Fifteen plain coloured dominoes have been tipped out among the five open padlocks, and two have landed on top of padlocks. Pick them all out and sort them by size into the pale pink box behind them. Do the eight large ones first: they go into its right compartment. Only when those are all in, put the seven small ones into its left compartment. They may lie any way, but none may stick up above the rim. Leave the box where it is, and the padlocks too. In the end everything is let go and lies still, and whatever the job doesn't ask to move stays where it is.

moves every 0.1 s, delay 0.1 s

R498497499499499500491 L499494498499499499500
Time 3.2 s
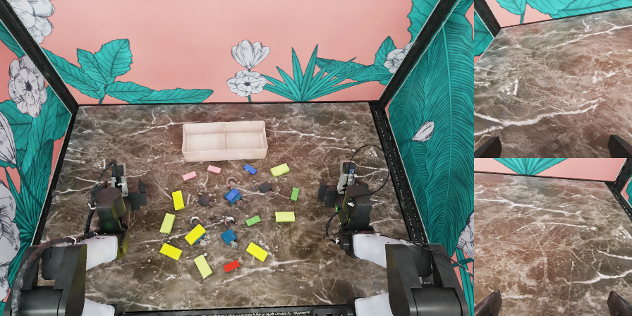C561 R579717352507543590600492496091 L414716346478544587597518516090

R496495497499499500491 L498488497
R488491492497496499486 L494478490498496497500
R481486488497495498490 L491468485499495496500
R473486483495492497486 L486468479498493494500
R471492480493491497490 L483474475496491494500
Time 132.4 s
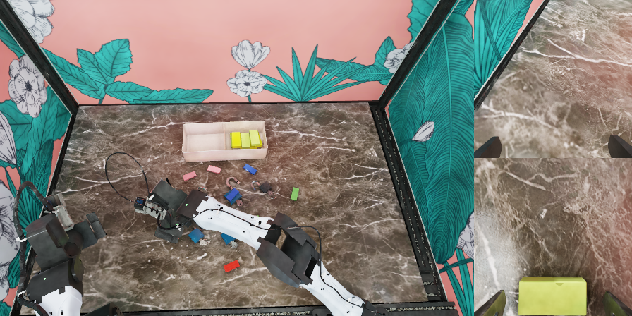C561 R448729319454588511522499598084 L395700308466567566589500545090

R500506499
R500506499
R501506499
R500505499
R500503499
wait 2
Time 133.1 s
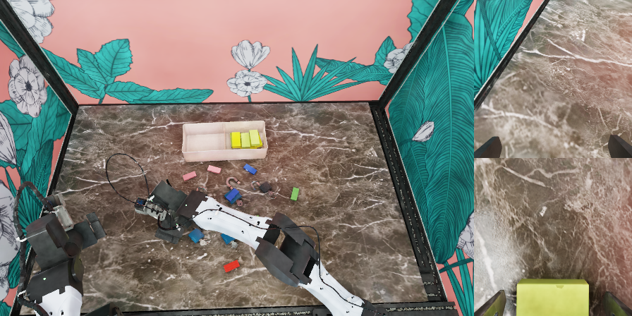C561 R448731319455588511522499598084 L395700308466567566589500545090

hold
R500499499500500500461
R500499499500500500461
R500499499500500500480
R500499500500500500489
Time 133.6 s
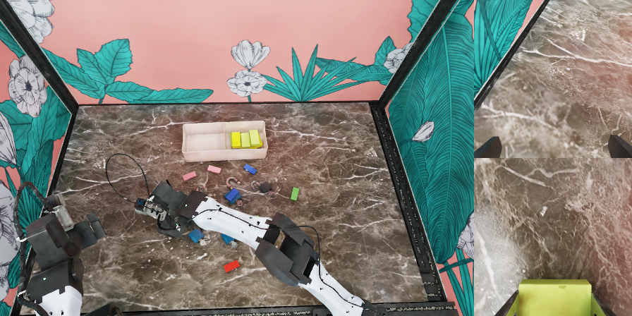C561 R448731318455588511522499598057 L395700308466567566589500545090

R500499500500500500489
R500499500500500500489
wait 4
R497487503501500502490
R493475504502500504490
R492458505503500505490
R493445505503501506490
R503437510503504506490
R513431515503508506490
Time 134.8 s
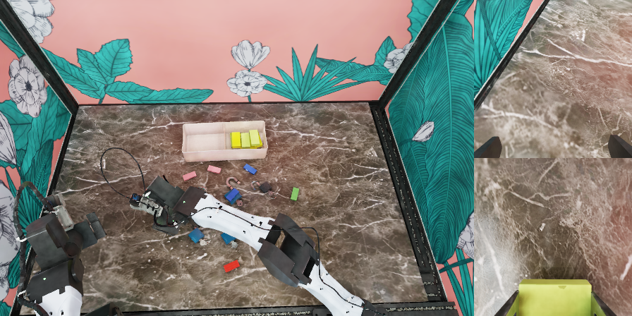C561 R445723320452587512522499597057 L395700308466567566589500545090

R521436521502511505490
R525441526503512505490
R529456530502513504490
R532469528501514502490
R532477526500513502490
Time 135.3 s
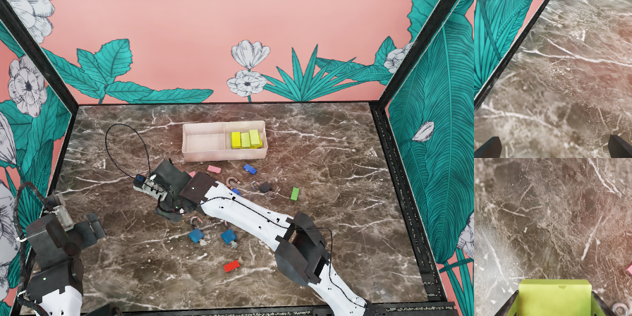C561 R452708328450585519535499594057 L395700308466567566589500545090

R532482524500513501490
R531480525501513502490
R530477527502514504490
R529474528502514505490
R527472530503515506490
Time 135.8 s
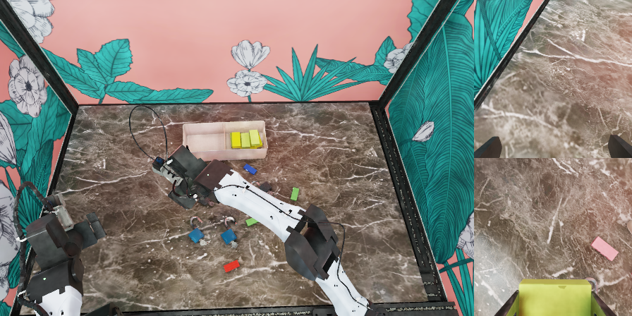C561 R461708336455586524548500588057 L395700308466567566589500545090

R525472532504515507490
R525474532505515506490
R526476532505515506490
R525476533505516506490
R526476533505516507490
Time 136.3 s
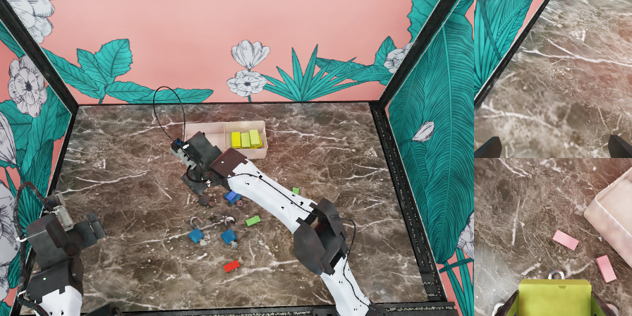C561 R471706349459585533565502576057 L395700308466567566589500545090

R525476533506516507490
R525477534506516507490
R524478535506516506490
R522480537506516506490
R521481540506516506490
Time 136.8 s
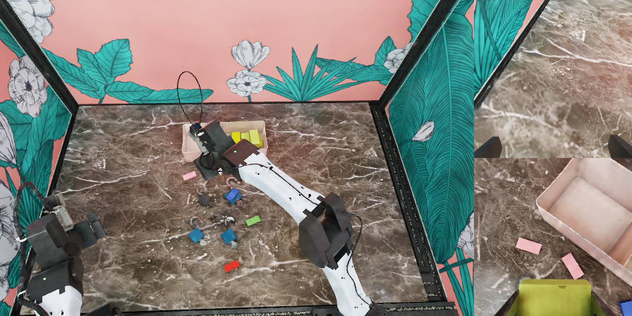C561 R480705360463583542578503563057 L395700308466567566589500545090

R520483541506516507490
R521491541505515506490
R523499538504515504490
R524500537504515504490
R524498537504514504490
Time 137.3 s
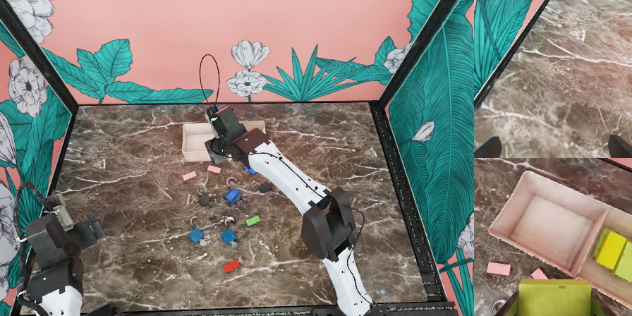C561 R487703372467580549587506549057 L395700308466567566589500545090

R523495538505514504490
R523494540505514504490
R524497538505513504490
R525501536504513503490
R526503535503512503490
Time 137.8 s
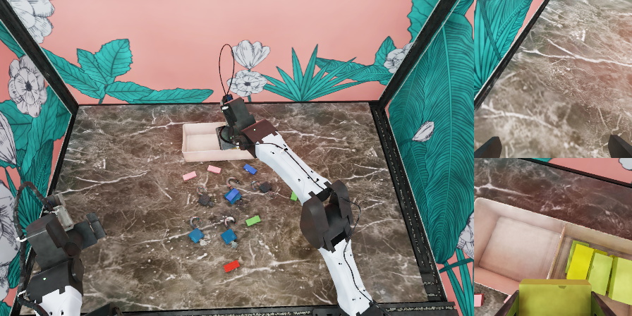C561 R494705384472579555593508535057 L395700308466567566589500545090

R524505535504511503490
R522508533503511502490
R516505524503508501490
R510508516502505501490
R508511508501503500490
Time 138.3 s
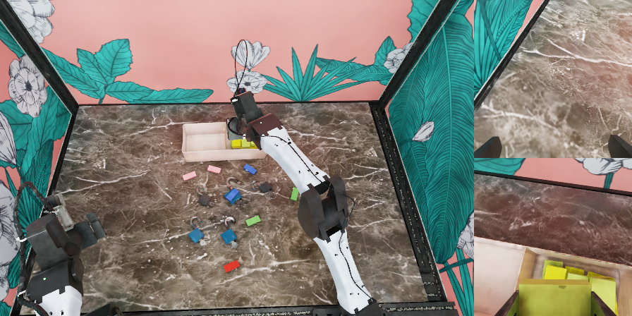C561 R502710395478578559597510523057 L395700308466567566589500545090

R507513506501503499490
R506517506
R506517506
R507515507501502499490
R506513507
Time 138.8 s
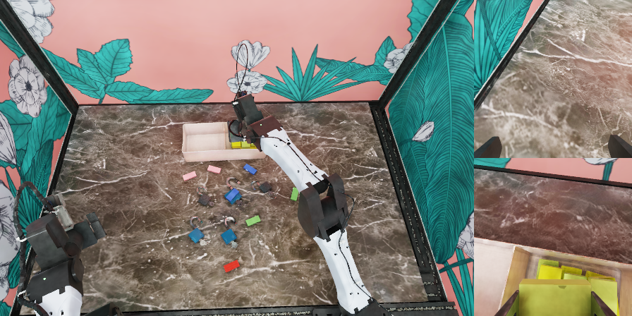C561 R502715395479579558597510522057 L395700308466567566589500545090

R506512507501502500490
R503510505
R501508503
R501506503
R503505505
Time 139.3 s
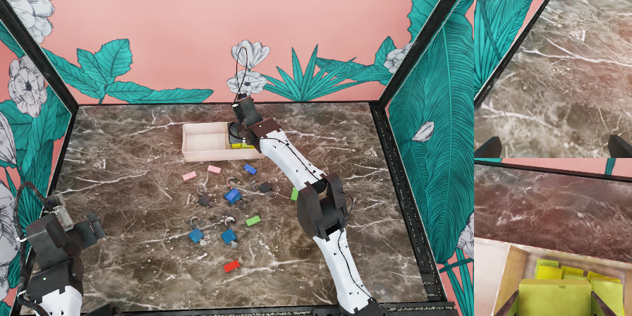C561 R502717395479579558597510522057 L395700308466567566589500545090

R503504505
R503503505
R503503505
R503503505
R503503504
R503503503
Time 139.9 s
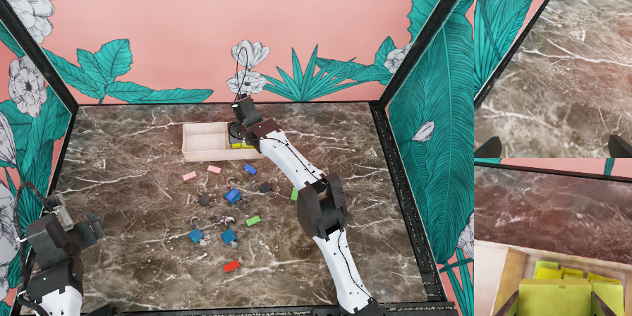C561 R502717395479578559597510521057 L395700308466567566589500545090

R503503502
R502501501
hold
hold
hold
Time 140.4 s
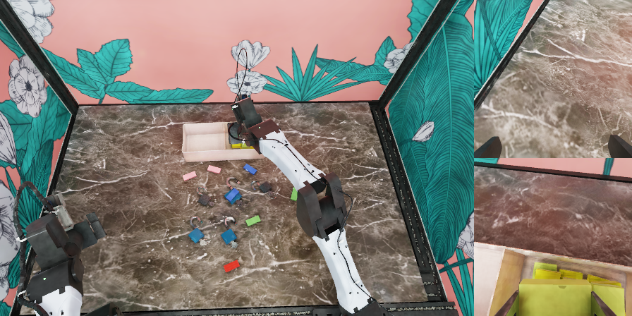C561 R502718396480578559597509521057 L395700308466567566589500545090

hold
R500499500500499500514 L502498501500501500489
R500499500500499500512 L503496502500502500489
R500499499500499500509 L511496508499506500482
L518495513498509501488
R499486497501499500500 L526496519497514501482
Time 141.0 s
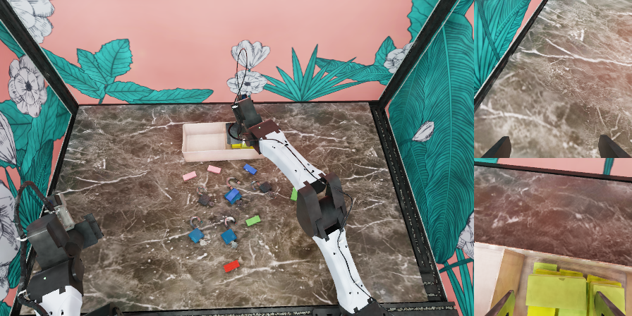C561 R502719395480579559597509521068 L398700310469567567591500541068

R499471496503499502500 L527496521497515502488
R500459489504499502500 L527499522496517503482
R502448481504499502500 L527499523497518503488
R510443478505500502500 L527498524498520504494
R517445479506502502500 L527497526499521504500
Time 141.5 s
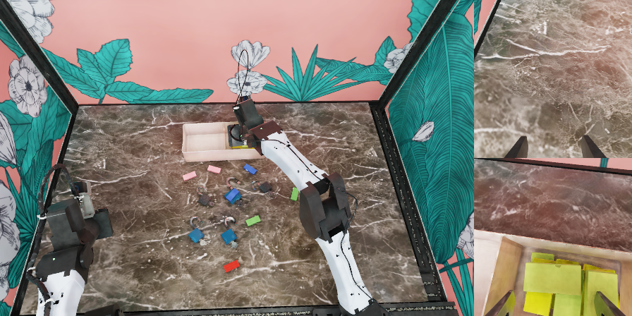C561 R504716392481579558597509521068 L408702317482573566597503523045

R524457478506503502500 L529496527499523503500
R529467481506505501500 L531496528499525503500
R529473481506505501500 L532497527499526502500
R529471484507505502500 L533499526499527502500
R529469484508506502500 L533500526498528502500
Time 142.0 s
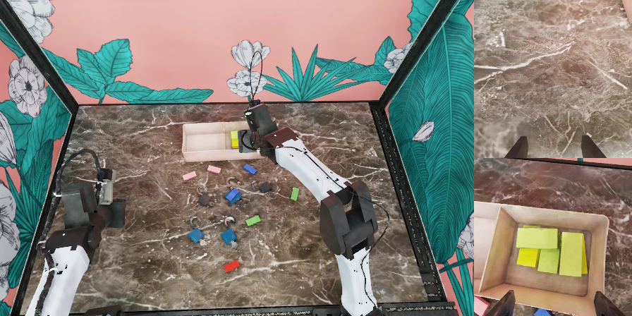C561 R515709380483579559598507518068 L418705327500577563600506492045

R527467484508505502500 L534500526498528502500
R527468483509506502500 L535501525498529502500
R527471483508506502500 L536503523497529502500
R528474482508506501500 L536505521496529501500
R528475483507506501500 L536506519495529501500
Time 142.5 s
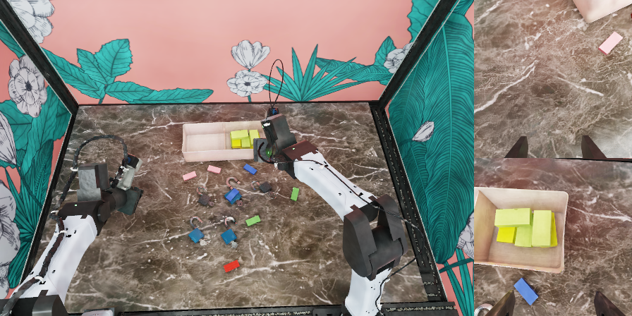C561 R526705372487577562599506513068 L429707338517581557592508461045

R528477482507507501500 L535507517495529501500
R529477482507507501500 L536509515494528501500
R529478481507507501500 L536510513493528501500
R530479481507507501500 L536511512493527500500
R529480481507507500500 L535512511493526500500
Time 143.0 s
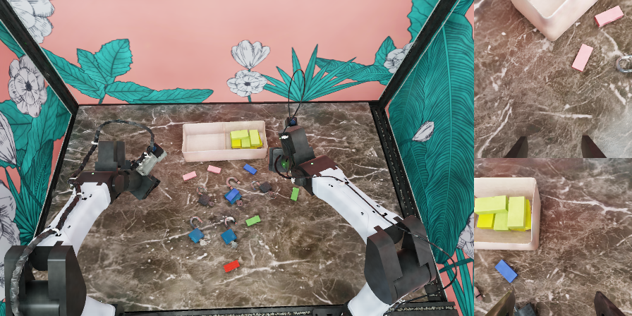C561 R538702363492575565600505506068 L440710349531584544574508434045

R529481481507507500500 L535513509492525500500
R529482481506507500500 L535514508492524500500
R530484481506507500500 L535515508492523500500
R530484480506507500500 L534517506492521500500
R529486479506507500500 L533519505491520499500
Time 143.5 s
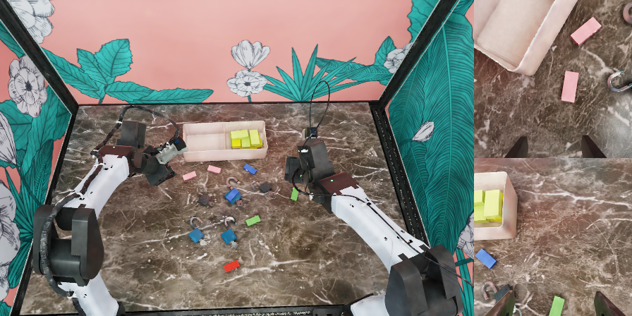C561 R548700355497573568600504500068 L450715358538587532556506417045

R529486479506507499500 L528524499492516499500
R529486480506506499500 L522529495492512499500
R530487480505506499500 L514522489493507498500
R530488480505506499500 L510512491495505498500
R529490479504505498500 L508503493497503497500
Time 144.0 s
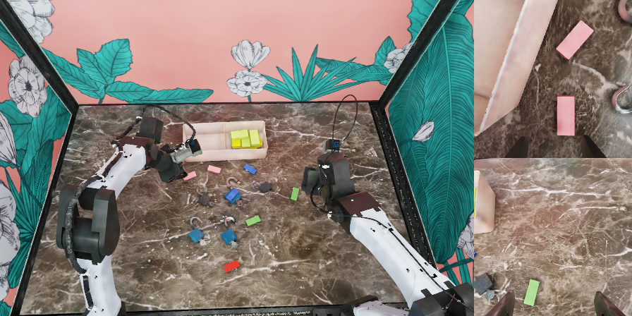C561 R561698346504570571599504491068 L457723361540589522544502410045

R528492477504505498500 L508502494497503497500
R528493476503505497500 L508502493497503497500
R528494476502504497500 L508502493497503497500
R529495475502504497500 L506502494497502498500
R529498474501504497500 L504503494497502499500
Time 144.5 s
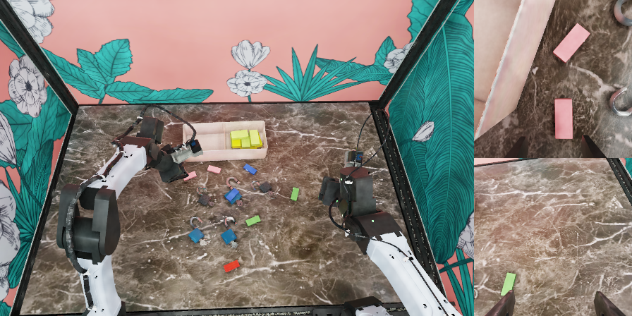C561 R574695338511566574598503483068 L459723360542588521542502409045

R526500473500502498500 L502503496497501499500
R524500474500501498500 L500502498
R523502475499500499500
R521505476498500499500
R512505483497498499500
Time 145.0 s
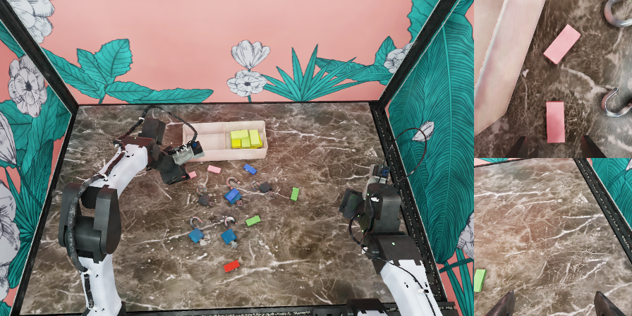C561 R587695329519564574597501474068 L460724359543588518541499409045

R508506485497497500500
R507506486497497500500
R508506485498498500500
R506505487
R503506490498497501500
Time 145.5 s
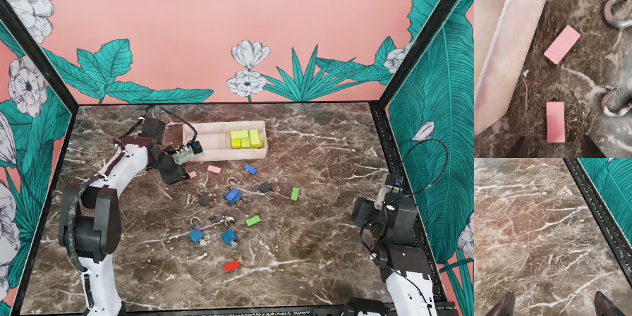C561 R593697324521565573596499473068 L460724359543588518541499409045

R502506492498497501500
R501506493498497501500
R500506492499497501500
R500505492499497501500
R500504493500497501500
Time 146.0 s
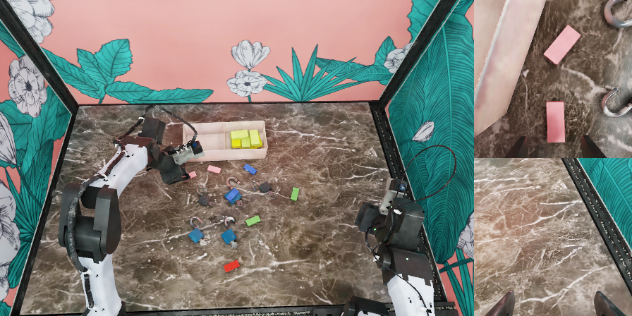C561 R596700321522566571596499472068 L460724359543588518541499409045

R498502496500497501500
R496501498500496501500
R495499499500497501500
R496499499
R496499499
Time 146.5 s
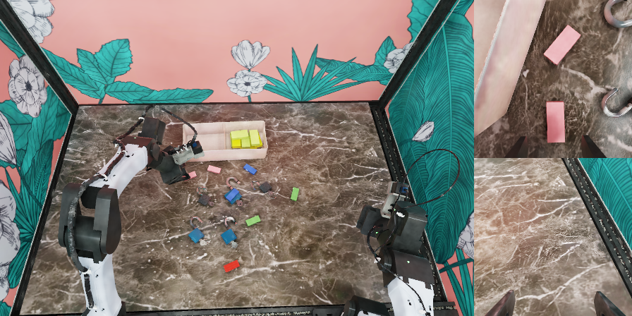C561 R596700321521567571596499473068 L460724359543588518541499409045

R496499499
R497499499
R498499499
hold
hold
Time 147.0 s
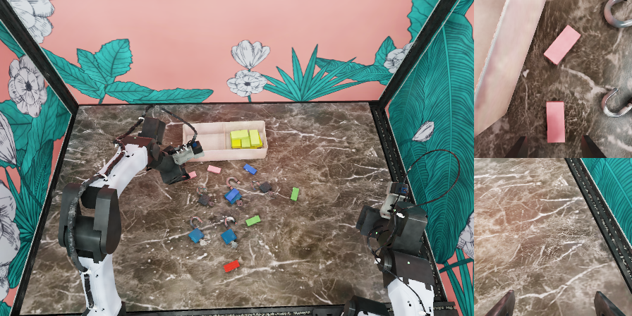C561 R596700320519567572597499474068 L460724359543588518541499409045

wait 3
L501506499
L501510499
L501513499
L500514497
L500518494
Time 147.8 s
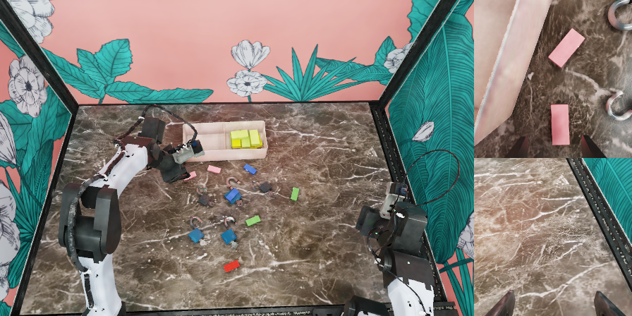C561 R595700320519567572597499474068 L460723360544588520541501409045

L499519493
L499520493
L500520493
L500519493
L499516494
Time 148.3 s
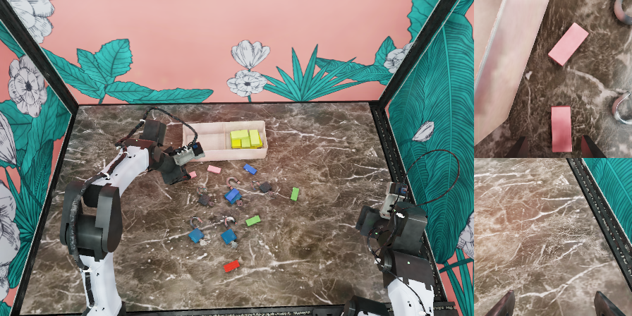C561 R595700320519567572597499474068 L460727360544588520541501409045

L500513494
L499512493
L499511493
L499511493
L499511492497499501500
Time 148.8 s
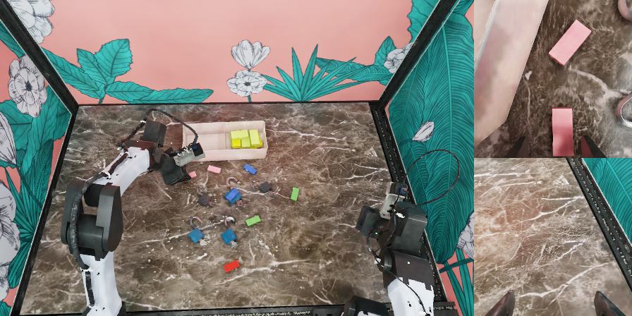C561 R595700320519567572597499474068 L460728360544588520541501409045

L500509493
L500506496
L500503499
hold
hold
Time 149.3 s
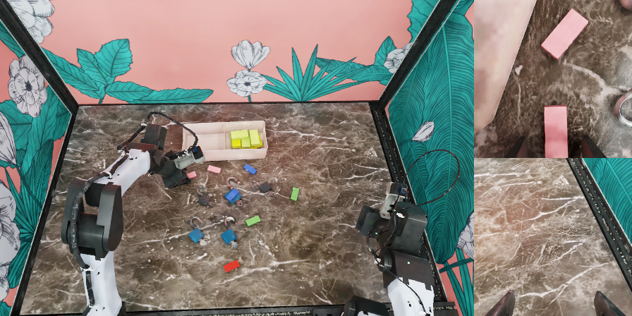C561 R595700320519567572597499474068 L460730359544588519541499409045

hold
L500500499500500501463
L500500500500500501463
L499500500500500500482
L499500500500500500491
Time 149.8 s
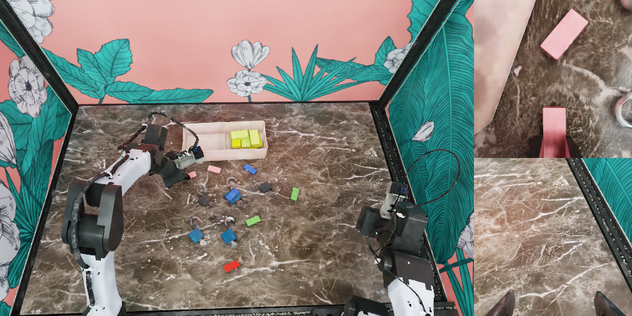C561 R595700320519567572597499474068 L460731359543588519541499409017

L499500500500500500491
L499500500500500500491
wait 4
L500487504503500500490
L501475509505500499490
L502459511507499499490
L503442514509499499490
L505427514509492498490
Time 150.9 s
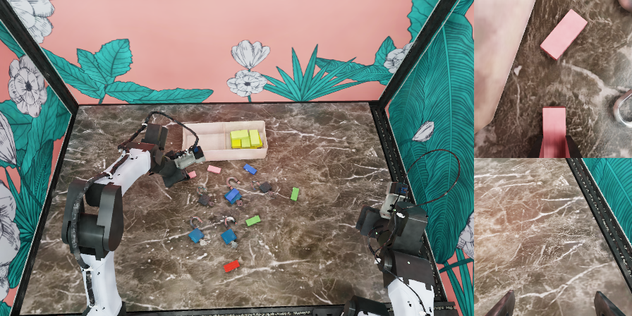C561 R595700320519567572597499474068 L460728359543589519542499409017

L508417513508484498490
L509421512505478497490
L509430513503475497490
L506449516500473498490
L504463518497471499490
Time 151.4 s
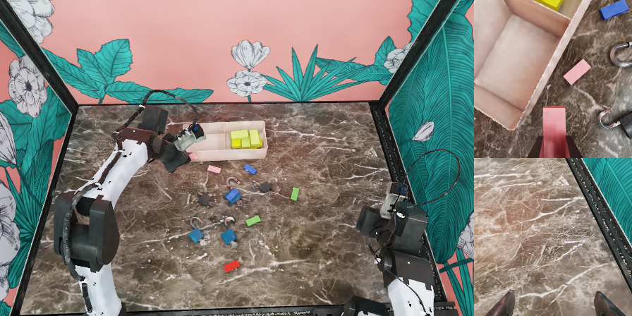C561 R595700320519567572597499474068 L463707365538587532561502421017

L505469523497470500490
L506475527497470500490
L507486529497470500490
L506492529496470500490
L505497530497469500490
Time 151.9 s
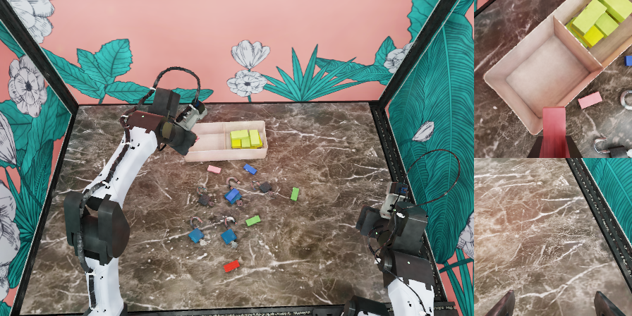C561 R595700320519567572597499474068 L466700375526588539584500445017

L505500531499469499490
L503507528499469499490
L502513526499470500490
L501518523500471500490
L500521520500472500490
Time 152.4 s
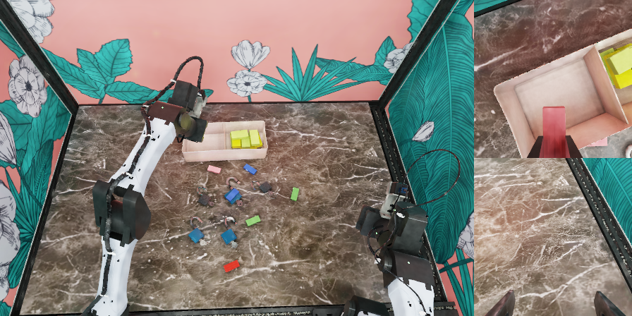C561 R595700320519567572597499474068 L469705385513590543596499473017

L499522516501474500490
L499519516502477500490
L498510512503483500490
L497506510503488500490
L496503507503492500490
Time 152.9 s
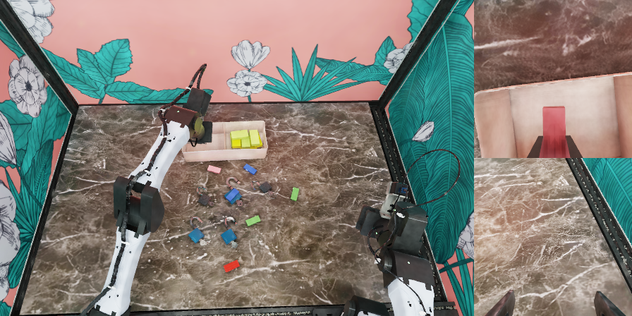C561 R595700320519567572597499474068 L468719389501592540600499500017

L497502507503495501490
L497505506502496501490
L497508505501497501490
L497509505501497501490
L496508505502497501490
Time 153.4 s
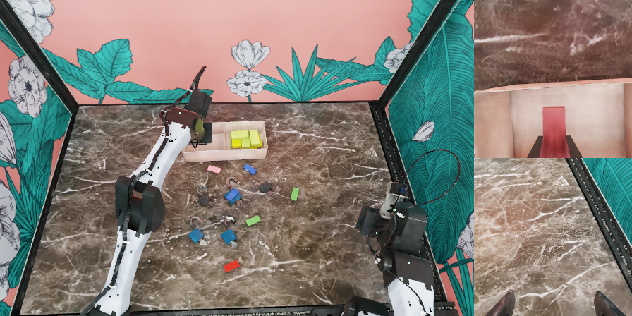C561 R595700320519567572597499474068 L468721390499592540600499504017

L496508505502497501490
L495507505502497501490
L497499507503498501490
L497497507503498501490
L497497506503498501490
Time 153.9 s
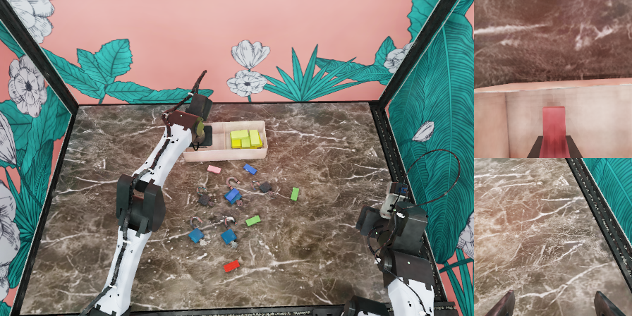C561 R595700320519567572597499474068 L468725389498592538600500505017

L497496506503498501490
L497496506503498501490
L497496506503498501490
L498496506503499501490
L499496505
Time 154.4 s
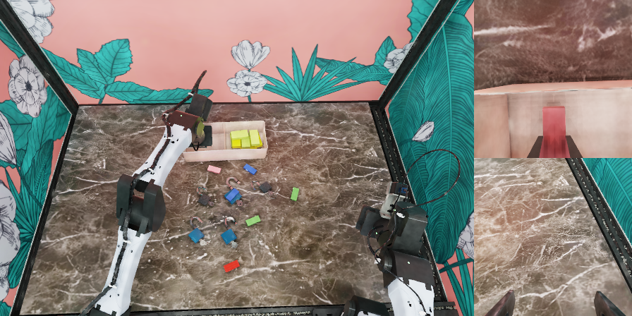C561 R595700320519567572597499474068 L467725390497592539600501506017

L500497504
L500497503
L501497502
L501497501
L501498501
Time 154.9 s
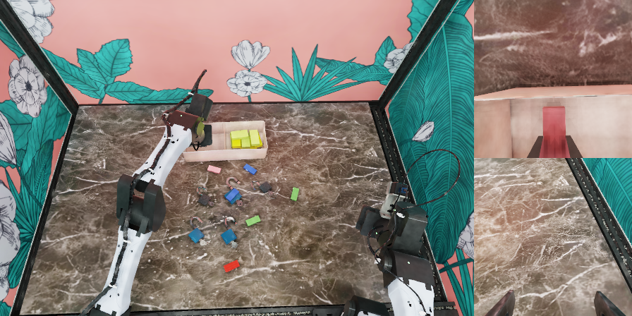C561 R595700320519567572597499474068 L467724391496591541600501506017

hold
hold
hold
hold
hold
L500501499499500500514
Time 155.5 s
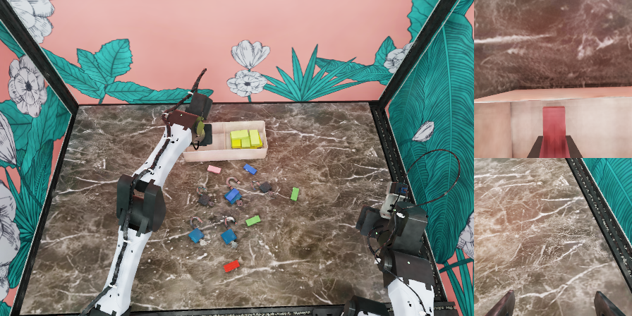C561 R595700320519567572597499474068 L467724391497591541600501506017

L500501499499500500512
L500501498499500500509
L499501497
L499501497
L499501497
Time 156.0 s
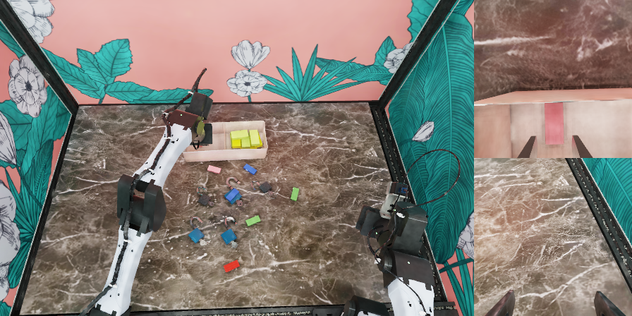C561 R595700320519567572597499474068 L467724391497591541600501506029

L501489496501500499500
L502476495502500499500
L504461491503501498500
L506443490506502497500
L509431481506506497500
L513428473506510497500
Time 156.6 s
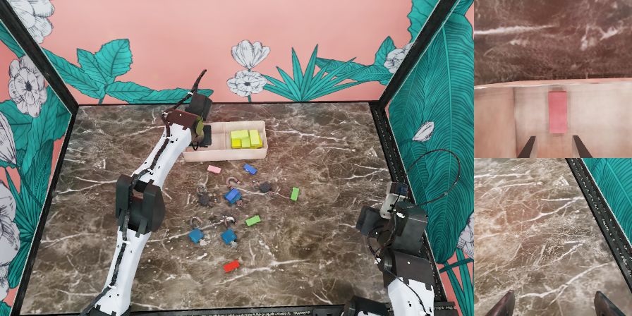C561 R595700320519567572597499474068 L467721388496592539600502506029

L517440469505514498500
L519454467503515498500
L521469469502516498500
L523476471502516498500
L524478472503517498500
